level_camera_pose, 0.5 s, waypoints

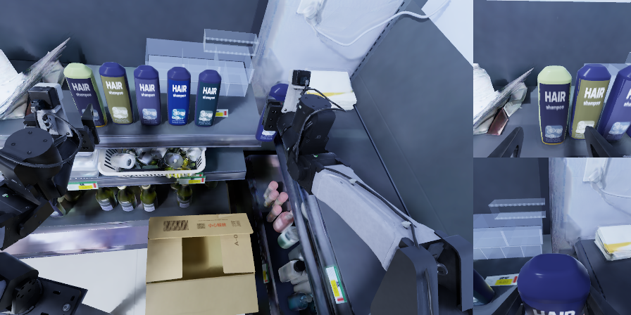R 199 445 488, -7 25 97, 100 -2 7, 55. L -254 464 390, -12 6 99, 99 -1 13, 66. Camera 698, 16 82 55, 98 -20 0
R550611372493525597600498507055 L437616348488506599599499513066

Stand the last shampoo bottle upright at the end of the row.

R535606380490517598599500511015 L437615348487505599599498513065
